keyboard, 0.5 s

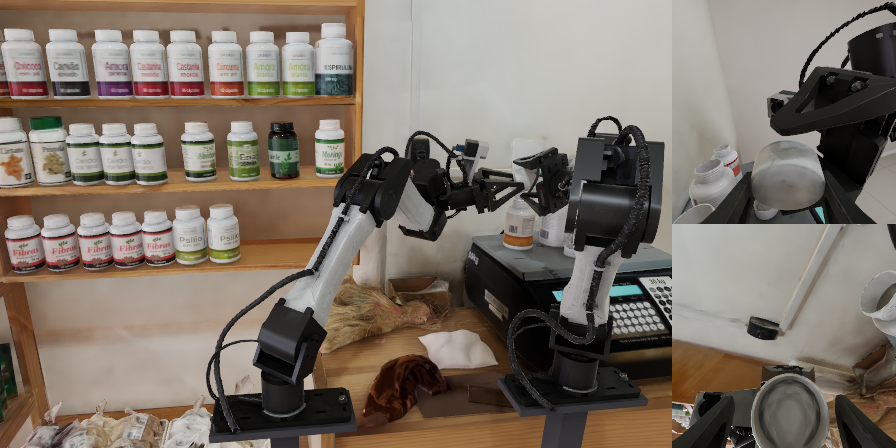R 389 213 985, -45 7 89, 32 94 8, 74. L 376 223 990, 94 -28 -18, -15 13 -98, 48. Camera 604, 0 30 95, 100 0 0

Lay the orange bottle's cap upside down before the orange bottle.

R> d1 f2 w1 k1 x69 L> a1 r1 x43
